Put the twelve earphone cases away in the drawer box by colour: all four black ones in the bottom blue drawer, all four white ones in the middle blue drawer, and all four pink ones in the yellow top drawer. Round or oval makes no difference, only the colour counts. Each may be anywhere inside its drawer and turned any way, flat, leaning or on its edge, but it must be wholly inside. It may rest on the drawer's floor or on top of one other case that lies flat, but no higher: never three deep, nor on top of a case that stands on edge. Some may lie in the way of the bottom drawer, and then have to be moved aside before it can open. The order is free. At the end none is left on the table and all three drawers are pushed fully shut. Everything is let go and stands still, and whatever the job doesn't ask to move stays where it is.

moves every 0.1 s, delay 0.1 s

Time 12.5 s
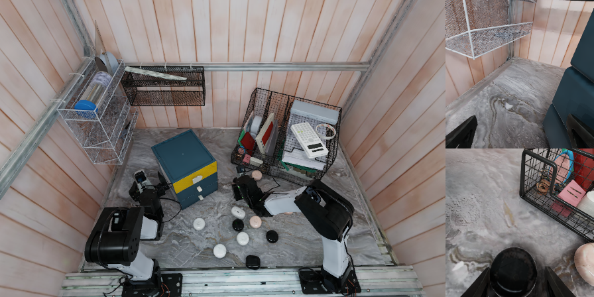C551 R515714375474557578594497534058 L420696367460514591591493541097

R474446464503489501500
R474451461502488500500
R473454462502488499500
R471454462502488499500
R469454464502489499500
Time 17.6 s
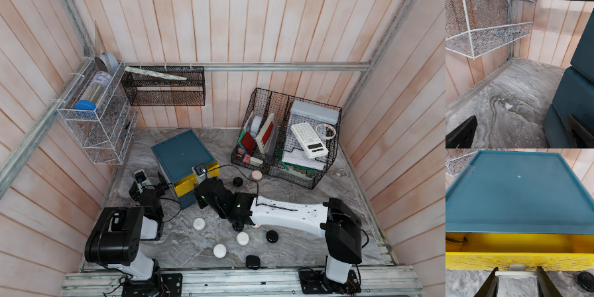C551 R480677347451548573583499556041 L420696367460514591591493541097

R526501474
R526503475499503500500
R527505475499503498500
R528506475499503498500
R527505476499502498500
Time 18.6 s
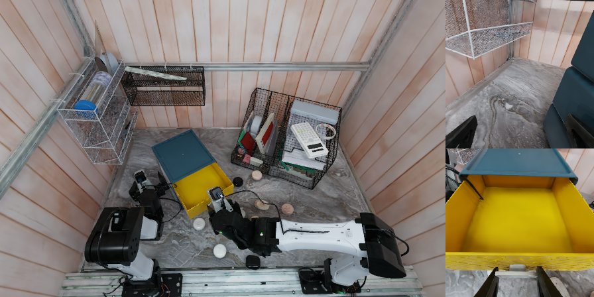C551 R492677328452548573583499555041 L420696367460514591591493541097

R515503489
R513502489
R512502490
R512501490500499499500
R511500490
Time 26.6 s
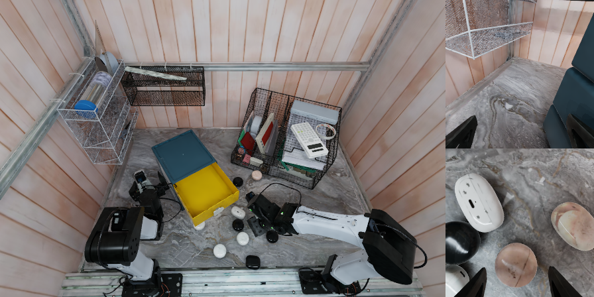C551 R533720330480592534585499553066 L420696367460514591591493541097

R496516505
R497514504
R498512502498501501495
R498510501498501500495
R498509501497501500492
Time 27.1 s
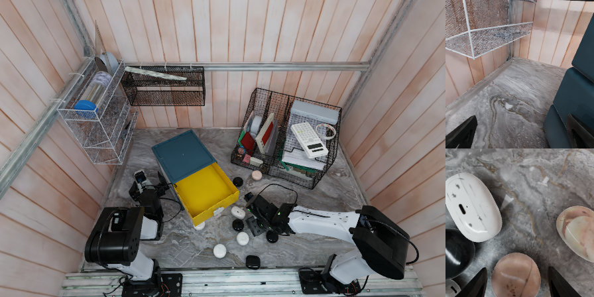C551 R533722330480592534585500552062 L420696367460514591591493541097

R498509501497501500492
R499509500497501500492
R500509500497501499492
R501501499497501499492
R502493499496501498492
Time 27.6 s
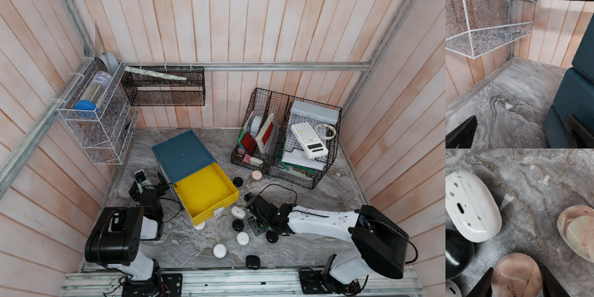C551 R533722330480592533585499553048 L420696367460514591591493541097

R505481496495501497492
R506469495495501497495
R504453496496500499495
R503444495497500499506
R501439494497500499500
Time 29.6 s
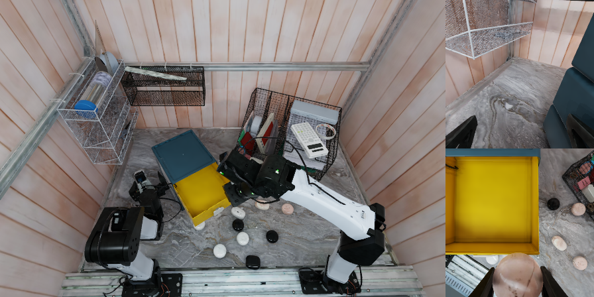C551 R504659332472589537583503555048 L420696367460514591591493541097

R463511515499501499500
R468511513
R478510509
R481510507
R483509506500501499500
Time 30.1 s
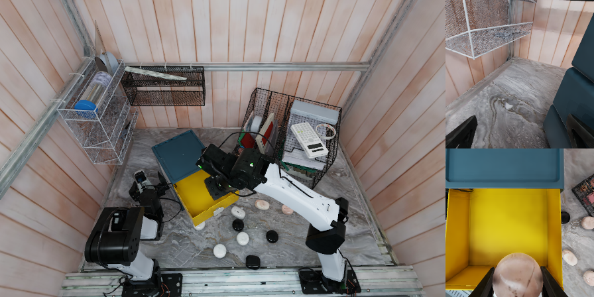C551 R494660337472589537583503555048 L420696367460514591591493541097

R482510507
R484512506
R484512506499501499500
R487511505
R488511505499500499500
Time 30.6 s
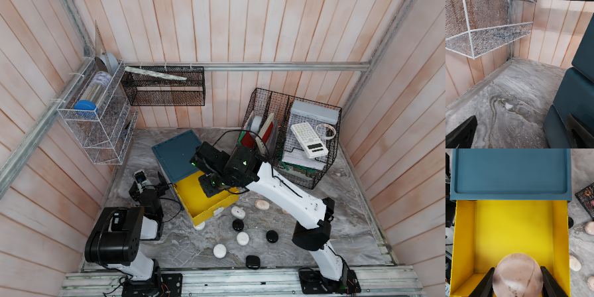C551 R489659339471588537583504555048 L420696367460514591591493541097

R488511505
R487511505500500500500
R489513504
R493514502
R492509502
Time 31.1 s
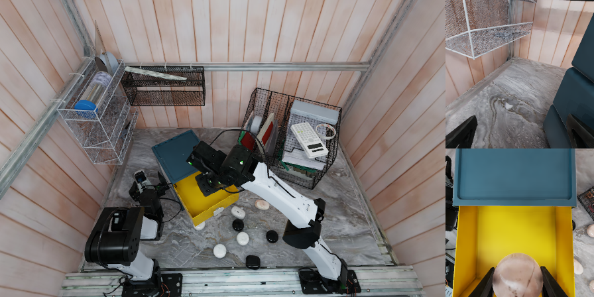C551 R488661339472589537583503556048 L420696367460514591591493541097

R491504503
R491503503
R491503503
R491504503
R492505503
R492506503
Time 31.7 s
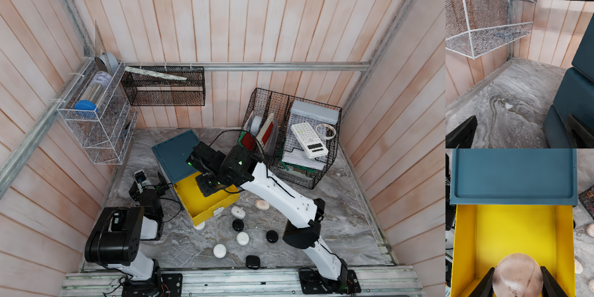C551 R488661339472589537583503556048 L420696367460514591591493541097

R492506503
R492505503
R491503503
R491502503
R492502503
R492503503
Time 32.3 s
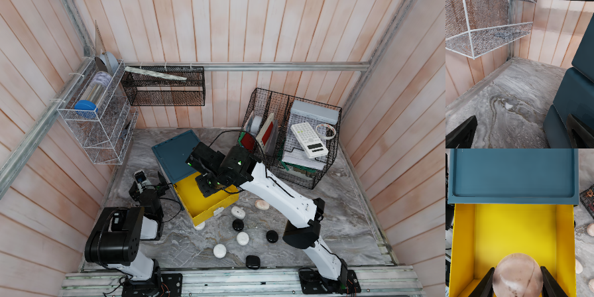C551 R488661339472589537583503556048 L420696367460514591591493541097

R492504503
R492504503
R485505506501500504500
R478506509502500507500
R478516508501500505500
R482525505499500502500
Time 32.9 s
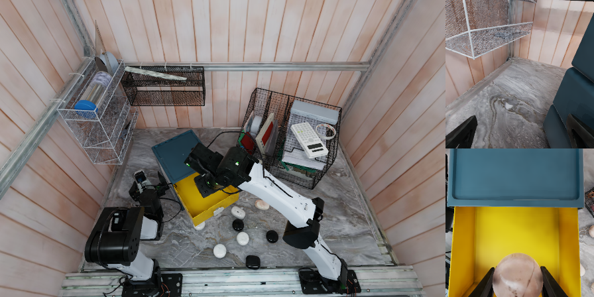C551 R485667340474590536583502556048 L420696367460514591591493541097

R485528503498500501500
R486528502497500501500
R487522502498500503500
R488517502499500504500
R490512502500501505500
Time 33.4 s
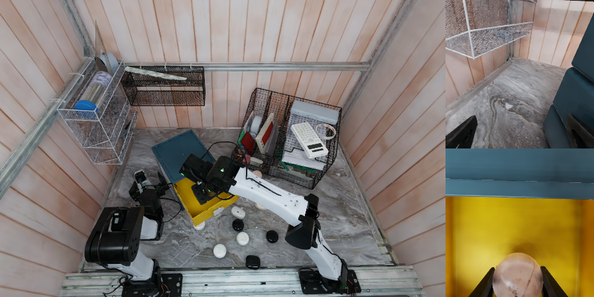C551 R484681340480593532583499556048 L420696367460514591591493541097

R491506502500501506500
R492500502500501506500
R493498501500501505500
R494498501500501504514
R496498500499501504510
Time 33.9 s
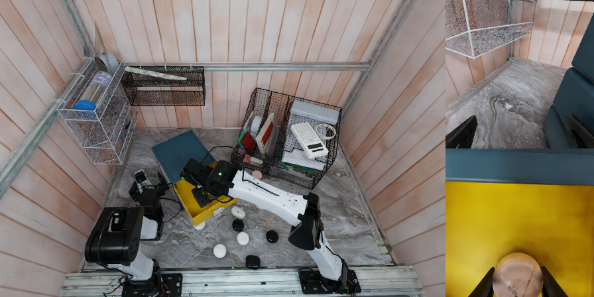C551 R484683340479592532583499556052 L420696367460514591591493541097

R497498499499501503505
R498498499499501502500
R503495497497501499500
R508494494496501496500
R504479498497500499500
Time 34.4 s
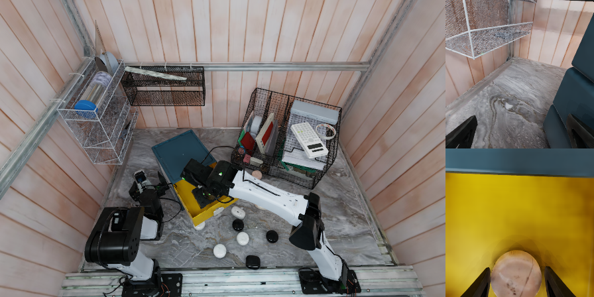C551 R486679339479592532583499556058 L420696367460514591591493541097

R500473502498499500500
R504467512501498506500
R514467520504498509500
R531481521501501503500
R533476525502504504500
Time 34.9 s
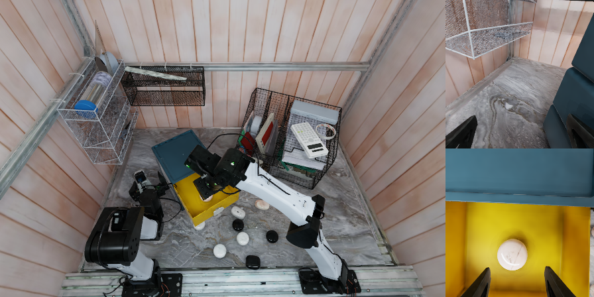C551 R490667343474590534582502557058 L420696367460514591591493541097

R532478522501506503500
R520491512499503501500
R521497514499507499500
R524498520500510499500
R531494527501514499500
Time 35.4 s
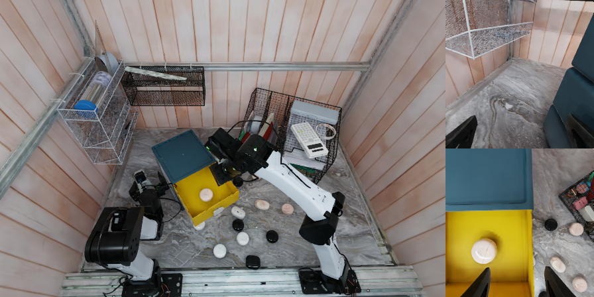C551 R500660350475589538586502552058 L420696367460514591591493541097

R528492525502514500500
R527497528504515503500
R524503531506516505500
R523507536508518507500
R519510541511520509505
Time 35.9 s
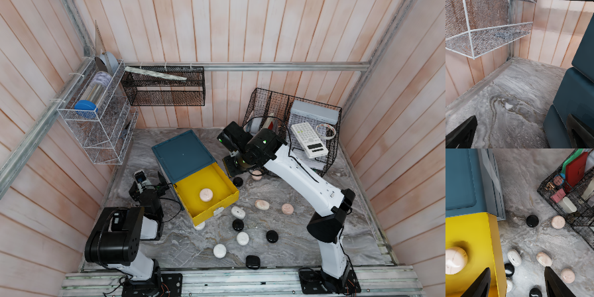C551 R514663360485589543594499535059 L420696367460514591591493541097

R516516541512520510505
R515520539512520510500
R514521537512520510500
R513521536512520510500
R513523533512520509500
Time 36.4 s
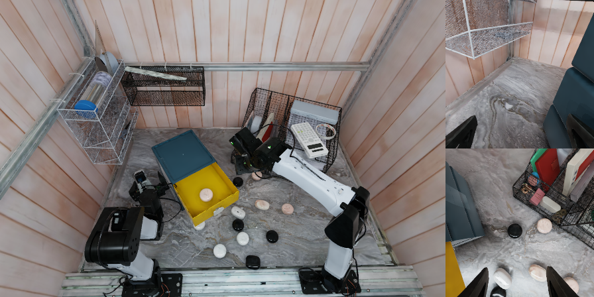C551 R523675368491586551599500517062 L420696367460514591591493541097

R508513527511516508500
R507515525510515508505
R509518524510515507505
R513527523509517506500
R511522521508515505500
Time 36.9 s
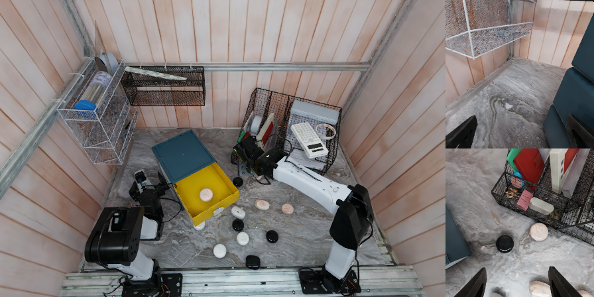C551 R529689373499582557600502500066 L420696367460514591591493541097

R510523518506513504500
R509525515505512502500
R511532512502511501500
R511532510501510500500
R507525511501508500500
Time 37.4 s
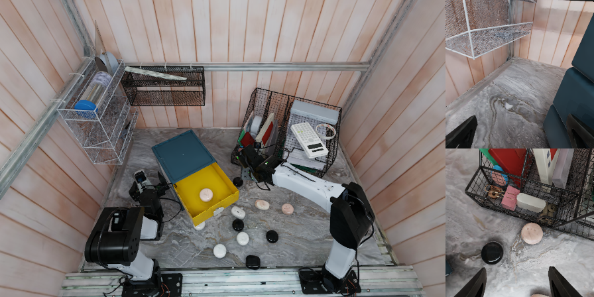C551 R532696374503581558600503491066 L420696367460514591591493541097

R506524509501506499500
R506523508500505499500
R508525507500505498500
R508524507500505498500
R507523507500504498500
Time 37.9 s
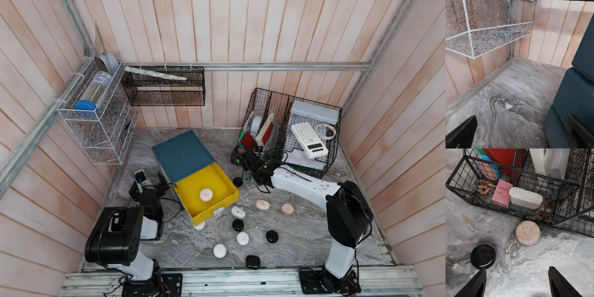C551 R534701374505582558599501489066 L420696367460514591591493541097

R506521507500504499500
R506519507500504499500
R506519506499504498500
R506519505499503498500
R505518505499503498500
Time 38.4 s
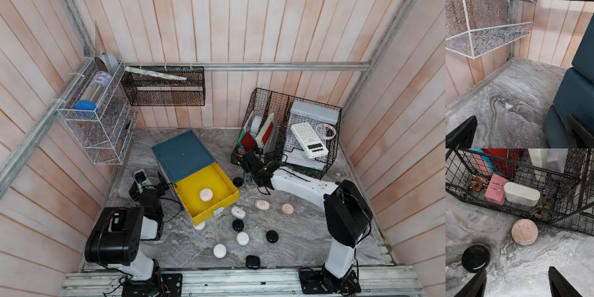C551 R535705374506582557599500489066 L420696367460514591591493541097

R505516505499503499500
R504513506500503499500
R503513506500503499500
R503513506500503499500
R503512506500503499500
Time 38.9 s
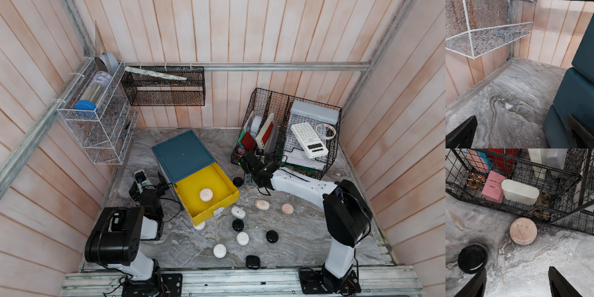C551 R535705374506582557599500488066 L420696367460514591591493541097

R503512506500503499500
R503512506500503499500
R503512506500503499500
R503512506500503499500
R504511504499503499500
R503507503
R501502502
hold
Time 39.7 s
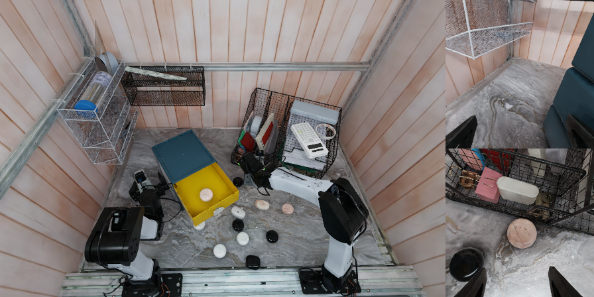C551 R536708375508582556599499487066 L420696367460514591591492541097

hold
R499502505501500501500
R497504510502499501500
R498511517502498502500
R500518522501497502500
R501521524501497502500
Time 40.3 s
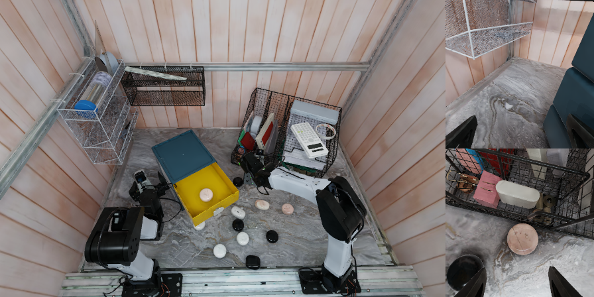C551 R537711379508581557599500486067 L420696367460514591591492541097

R501522524501497502500
R497517520501497503500
R494512517501497503500
R492507514501497503500
R491503512501497503500
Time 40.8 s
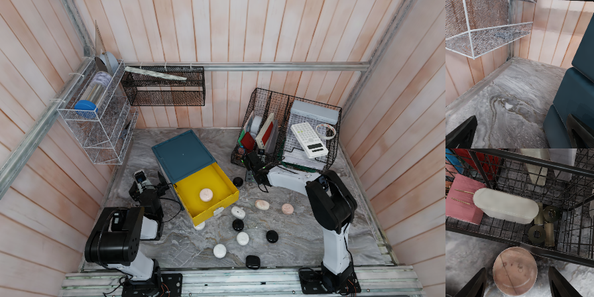C551 R540720385510581557599499484067 L420696367460514591591492541097

R491500511501497503500
R492498509500497503500
R492497507500497503495
R492497505500497503495
R492497504500497503492
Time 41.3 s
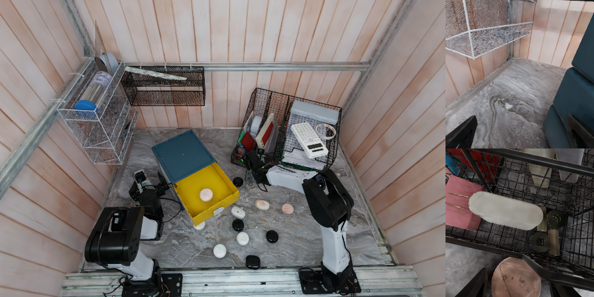C551 R540721387510581557599499485063 L420696367460514591591492541097

R492497504500497503492
R493497503500498502492
R493498502499498502492
R496495494498499501492
R499493484496500499492
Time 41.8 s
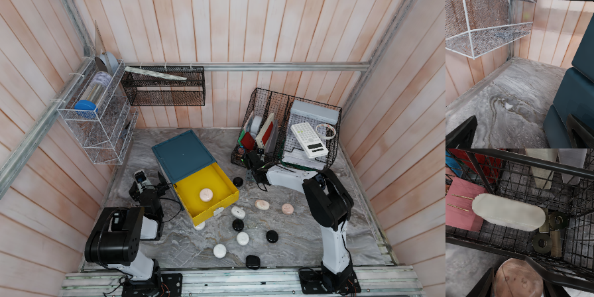C551 R539721388509581558599500485048 L420696367460514591591492541097

R499479476495500498492
R501465470495501497495
R493445468497500497495
R487427472501499499506
R482416479504498501500
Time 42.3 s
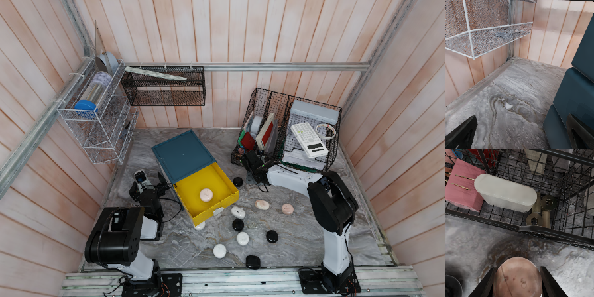C551 R537712380511584553599496486048 L420696367460514591591492541097

R483415480505497502500
R484419480505496502500
R484423478504496502500
R479430475504496502500
R474434473504497502500
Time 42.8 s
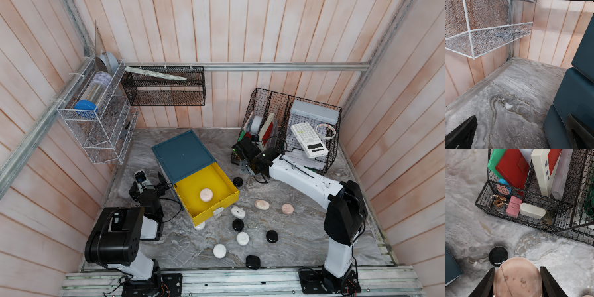C551 R525680375501580560600504494048 L420696367460514591591492541097

R467441468504497503500
R462448466505497503500
R464468467503498502500
R469484469501499500500
R474490473501499500500
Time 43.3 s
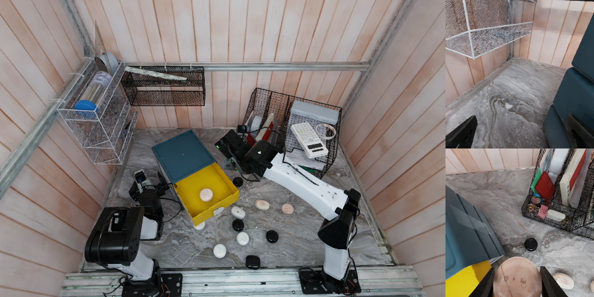C551 R507662364490575565599512502048 L420696367460514591591492541097

R472490476502499501500
R471489478503498501500
R472489481503498502500
R482493485
R486496490
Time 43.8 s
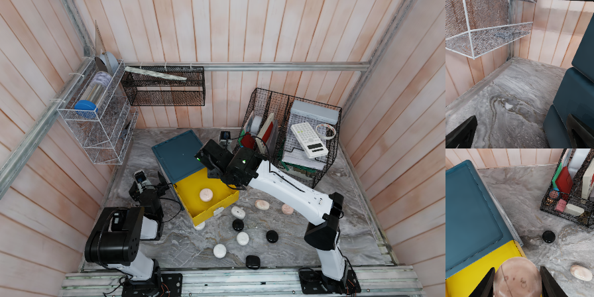C551 R496660357485574566599515507048 L420696367460514591591492541097

R488498494501501500500
R487499495502500500500
R490500494
R491498494
R492495495
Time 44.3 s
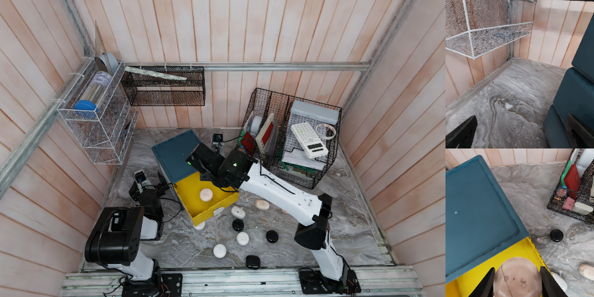C551 R490661356484573566599515507048 L420696367460514591591492541097

R495498497
R498501498
R499503500501500499500
R498503500
R498502500
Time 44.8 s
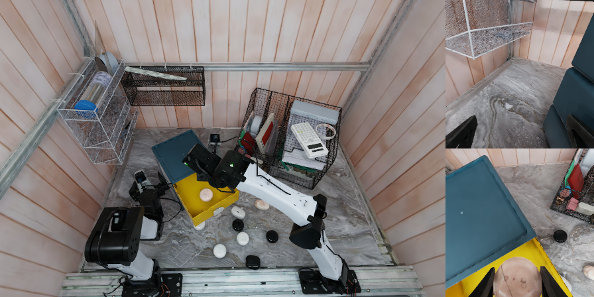C551 R489662356484573566599515507048 L420696367460514591591492541097

hold
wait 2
R499507497500500498500
R500515495499500496500
R501524491495500492500
R502526487492499490500
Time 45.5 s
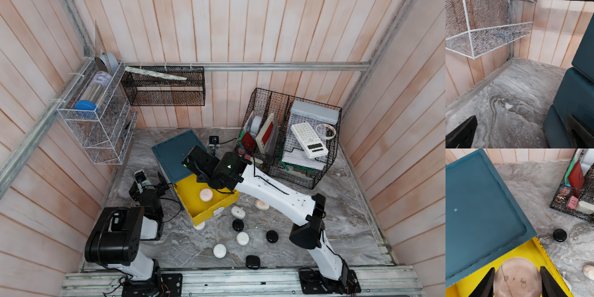C551 R489666356487575565599511507048 L420696367460514591591492541097

R500527488491499490500
R500529488491499490500
R497527491492499492500
R495526493493499495500
R495520494495499499500
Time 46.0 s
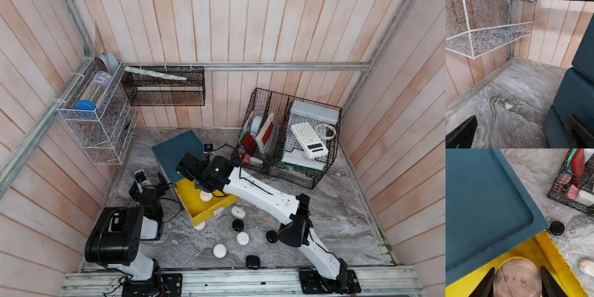C551 R487678356496581559600500507048 L420696367460514591591492541097

R496515494497499501500
R499510493498500501500
R501502492498500502500
R502502491496499501514
R503502490496499500510
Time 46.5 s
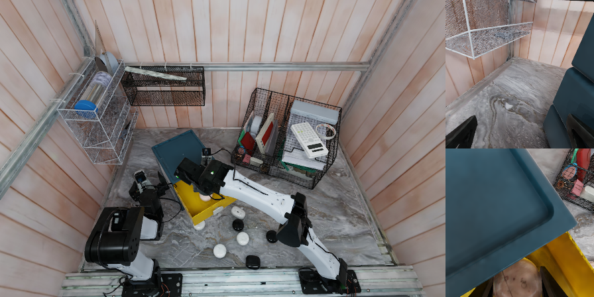C551 R487682356497581559600499507055 L420696367460514591591492541097

R504501490496499500505
R504498491497500500500
R504491491
R505486491497500500500
R506474491499499502500
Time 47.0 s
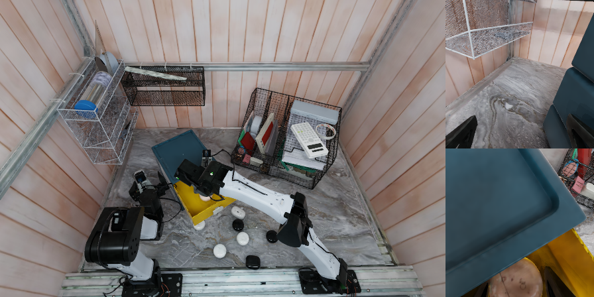C551 R488682355498581558600498506058 L420696367460514591591492541097

R505465493502499504500
R510468491
R514463490502499501500
R516461492
R518465494500498499500
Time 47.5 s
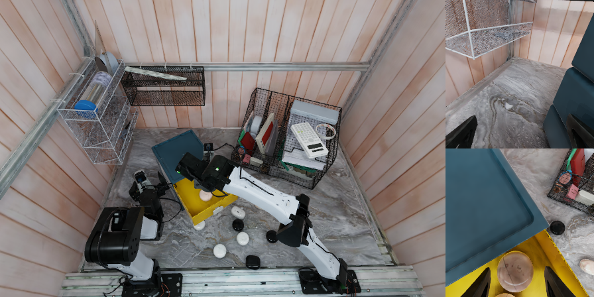C551 R489670355493579561600504506058 L420696367460514591591492541097

R523461496500497501500
R529469497499496501500
R541486494496495496500
R547482495496496499500
R542477496497496502500
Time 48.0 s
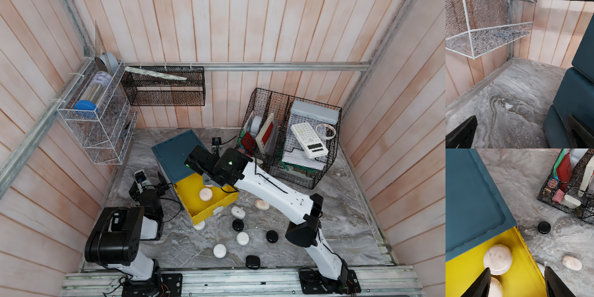C551 R500665354496581558600499509058 L420696367460514591591492541097

R538483497498495504500
R537496497498494504500
R531502496498494503500
R529500497500494505500
R527500496501494507500
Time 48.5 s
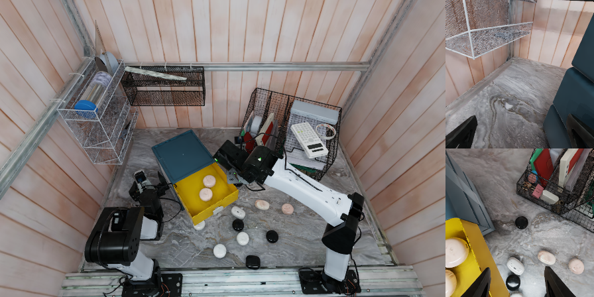C551 R518667354495583556599499511058 L420696367460514591591492541097

R532505494501494506500
R533506494501494506505
R530508493502494506505
R529511492502493505500
R518505493501494505500
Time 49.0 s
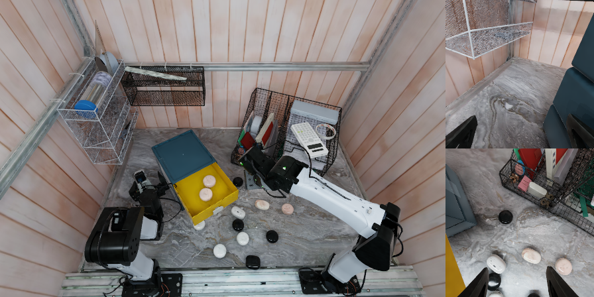C551 R533674352493583555599499514062 L420696367460514591591492541097

R517506494502494505500
R518510493502494505500
R527518489501494504500
R518509492502495505500
R515508492503494505500
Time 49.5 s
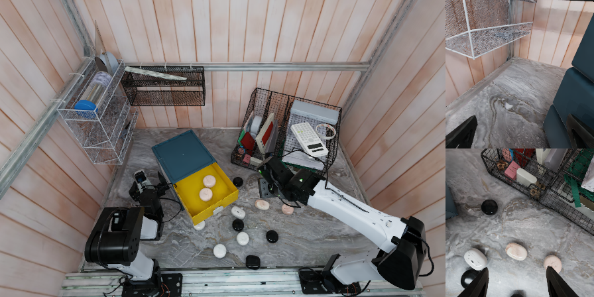C551 R544682349492583555599499516062 L420696367460514591591492541097

R515512492503493505500
R524520489502494504500
R516512492502495504500
R512511492503494504505
R512514491504493505505
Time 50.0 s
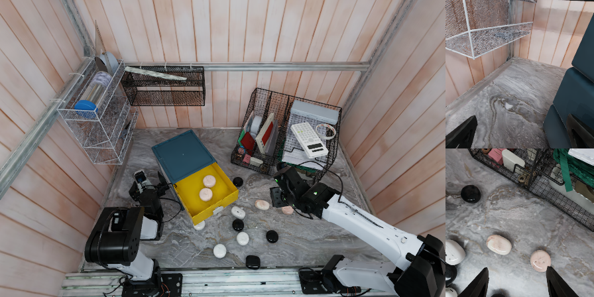C551 R554691345490582556598499520065 L420696367460514591591492541097

R521523487503494504500
R514515490503494504500
R511513492503495504500
R510513493503496504500
R514518490501497503500
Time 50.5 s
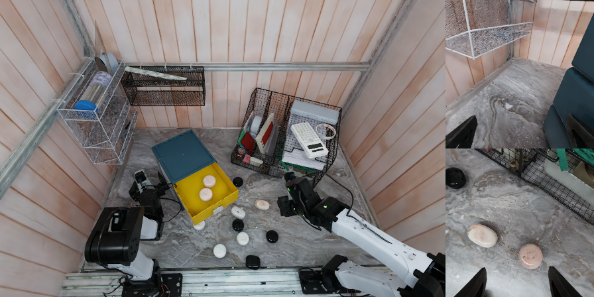C551 R563700341489582556598499521066 L420696367460514591591492541097

R511514491501497503500
R507510493501497503500
R504507494501497503500
R503506495501498503500
R502505495501498503500
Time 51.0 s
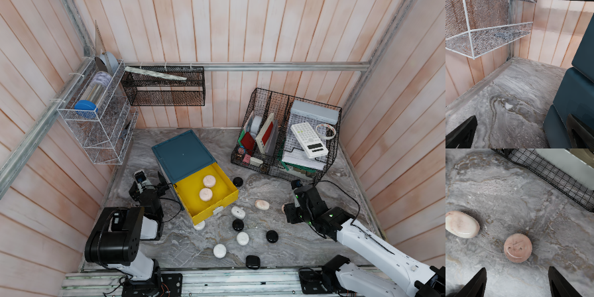C551 R569707338491583556598498520066 L420696367460514591591492541097

R501505496501498503500
R501504496501498503500
R501503496501498503500
R501503496501498503500
R500502497501498504500
